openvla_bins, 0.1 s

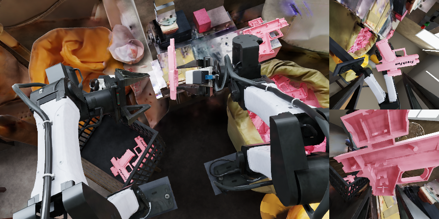R 39 -87 654, -96 -2 29, -2 -99 -15, 47. L -49 -43 591, 88 -27 40, 0 -84 -55, 80. Camera 694, -12 -32 -94

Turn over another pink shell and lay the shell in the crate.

128 128 128 128 128 128 89 129 126 126 124 133 126 224
